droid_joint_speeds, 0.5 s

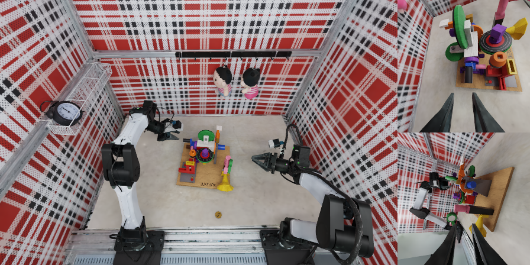R joints -12 73 34 -5 -71 29, 290 -202 188, 42 88 -23, 18 -33 -93, 29. L joints -3 116 105 -65 45 92, 430 163 193, 13 -72 -68, -96 7 -26, 34. Camera -126 56 880, 64 0 -77, -1 -100 0

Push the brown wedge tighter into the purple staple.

[0.17, 0.03, -0.54, 1.26, -0.05, 0.50, 0.68, 0.13, 0.23, -0.24, 0.45, 0.32, -0.07, 0.64]
